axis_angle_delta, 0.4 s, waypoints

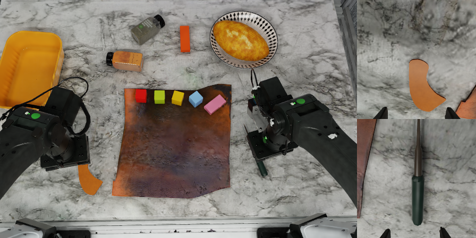R 216 -227 77, -2 0 -100, 29 -96 0, 44. L 199 245 77, 0 0 -100, 17 -99 0, 54. Camera 4 3 863, 36 -2 -93, -1 -100 2

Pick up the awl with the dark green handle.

right position: 1.3 0.4 -4.1; rotation: 0.30 -0.91 -0.29 4.0; gripper: 4.4
left position: 0.9 -0.6 -4.1; rotation: -0.31 -0.88 0.36 4.2; gripper: 5.0
